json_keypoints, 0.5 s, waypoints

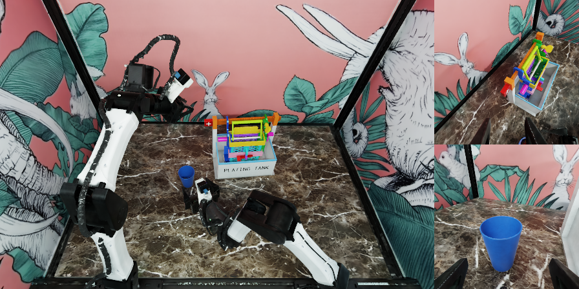R 347 119 67, 88 47 -2, 47 -88 -2, 91. L 464 138 364, 55 -64 -54, -79 -61 -9, 35. Camera -136 48 887, 64 -1 -76, 0 -100 1
{"right": {"points": [241.3, 63.0, 69.4, 321.4, 168.1, 67.7, 373.2, 69.9, 65.7]}, "left": {"points": [397.5, 214.9, 428.3, 442.0, 121.7, 361.3, 485.6, 155.3, 366.3]}}

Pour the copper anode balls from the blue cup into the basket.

{"right": {"points": [237.7, 67.2, 62.9, 316.1, 173.8, 60.4, 369.7, 75.9, 61.0]}, "left": {"points": [398.5, 215.5, 428.6, 443.0, 122.0, 361.9, 486.9, 155.8, 367.0]}}
